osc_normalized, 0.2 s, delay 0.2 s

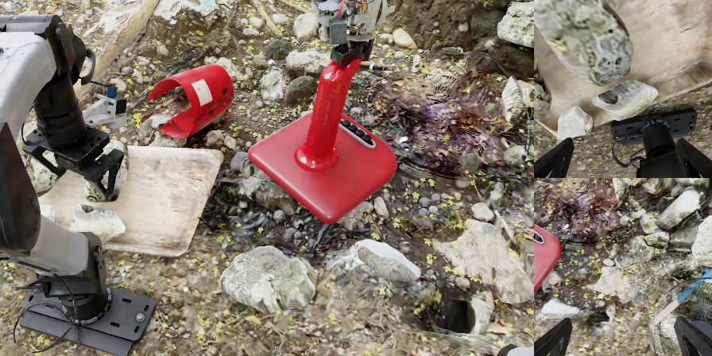R 278 -343 293, 48 2 -88, 1 -100 -1, 95. L 141 349 133, -11 -3 -99, -21 -98 6, 94. Camera -262 -64 779, 59 17 -79, 28 -96 0

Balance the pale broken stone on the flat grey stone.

[0.000, 0.000, 0.000, 0.000, 0.000, 0.000, -1.00, 0.060, 0.090, 0.001, 0.042, -0.004, 0.061, -1.00]
